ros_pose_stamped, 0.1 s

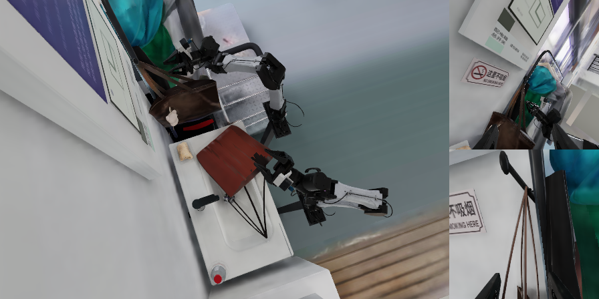R 456 -474 364, 98 16 15, 18 -97 -14, 51. L 245 41 503, 67 -68 30, -71 -47 52, 58. Camera 431 208 1438, -8 -24 -97, -95 31 0
right_pose: {position: {x: 0.4564, y: -0.4737, z: 0.3638}, orientation: {x: -0.651, y: -0.004, z: -0.750, w: 0.116}}
right_gripper: {position: 0.0512}
left_pose: {position: {x: 0.2451, y: 0.0409, z: 0.5031}, orientation: {x: 0.589, y: -0.064, z: 0.621, w: 0.513}}
left_gripper: {position: 0.0580}

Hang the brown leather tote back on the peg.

right_pose: {position: {x: 0.4324, y: -0.4717, z: 0.3438}, orientation: {x: -0.674, y: 0.020, z: -0.722, w: 0.156}}
right_gripper: {position: 0.0524}
left_pose: {position: {x: 0.2406, y: 0.0479, z: 0.4813}, orientation: {x: 0.610, y: -0.072, z: 0.597, w: 0.516}}
left_gripper: {position: 0.0582}
